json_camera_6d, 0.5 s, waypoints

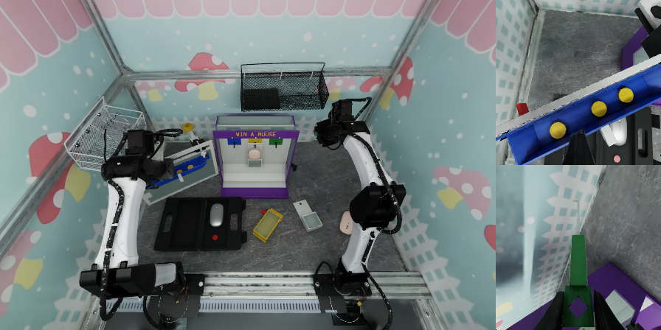R 302 -136 890, -14 -10 99, 31 94 14, 26. L -290 19 726, -5 6 100, 100 -8 5, 0. Camera 881, -1 -62 -78
{"right": {"position": [0.302, -0.136, 0.890], "rotation": [0.940, -0.328, 0.097, 0.314, 0.939, 0.140], "gripper": 0.026}, "left": {"position": [-0.290, 0.019, 0.726], "rotation": [-0.081, -0.995, 0.053, 0.996, -0.078, 0.052], "gripper": 0.000}}

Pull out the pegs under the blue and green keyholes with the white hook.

{"right": {"position": [0.280, -0.150, 0.895], "rotation": [0.966, -0.240, 0.093, 0.222, 0.959, 0.177], "gripper": 0.013}, "left": {"position": [-0.290, 0.019, 0.726], "rotation": [-0.084, -0.995, 0.053, 0.995, -0.082, 0.051], "gripper": 0.000}}
